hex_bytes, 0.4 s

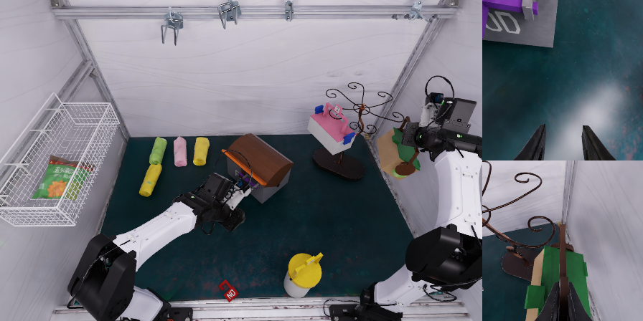R 524 536 573, 24 58 78, 96 -4 -27, 9. L -10 758 411, 50 81 31, 69 -15 -71, 37. Camera 875, 0 76 65, 100 0 0

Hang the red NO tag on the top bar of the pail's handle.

8E78069677FF7EC805FFF61B9478037E354D7C146D
